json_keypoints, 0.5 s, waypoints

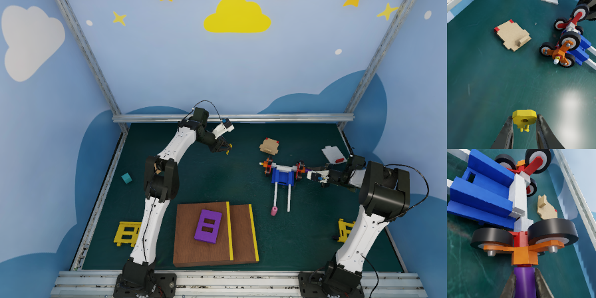R 437 -328 39, 56 72 -41, 69 -13 71, 20. L 528 28 100, 11 -77 -63, -93 -31 21, 23. Camera -126 36 892, 63 1 -78, 0 -100 -1
{"right": {"points": [370.0, -414.1, 88.3, 423.4, -325.3, 24.5, 451.0, -330.6, 52.7]}, "left": {"points": [514.2, 120.4, 175.7, 507.9, 21.6, 104.6, 547.8, 34.9, 95.6]}}

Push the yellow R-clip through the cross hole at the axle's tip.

{"right": {"points": [370.2, -414.2, 88.2, 430.5, -326.7, 31.6, 444.3, -329.3, 45.8]}, "left": {"points": [507.6, 25.2, 149.4, 485.7, -86.0, 108.5, 505.6, -87.6, 107.2]}}
